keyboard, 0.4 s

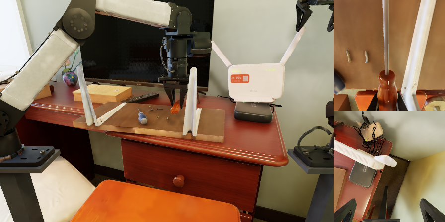R 463 -21 676, 1 89 45, 100 0 -3, 95. L 31 201 598, 1 100 0, 97 -1 -24, 22. Camera 289, 0 35 94, 100 1 0

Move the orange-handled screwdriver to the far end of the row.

L> d4 f25 s4 e1 x22
